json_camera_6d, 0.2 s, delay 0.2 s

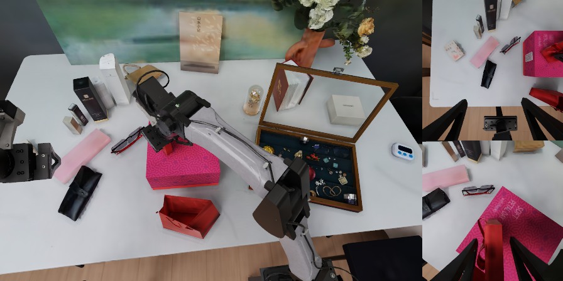R -143 -16 676, -35 14 93, 74 -57 36, 57. L -374 48 495, -7 8 99, 99 -9 7, 92. Camera 758, 3 -52 -86
{"right": {"position": [-0.143, -0.016, 0.676], "rotation": [-0.577, -0.811, -0.092, 0.740, -0.567, 0.361], "gripper": 0.057}, "left": {"position": [-0.374, 0.048, 0.495], "rotation": [-0.097, -0.993, 0.072, 0.993, -0.091, 0.074], "gripper": 0.092}}

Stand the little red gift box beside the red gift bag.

{"right": {"position": [-0.144, -0.019, 0.673], "rotation": [-0.574, -0.812, -0.101, 0.736, -0.566, 0.372], "gripper": 0.057}, "left": {"position": [-0.374, 0.048, 0.495], "rotation": [-0.096, -0.993, 0.071, 0.993, -0.091, 0.074], "gripper": 0.092}}
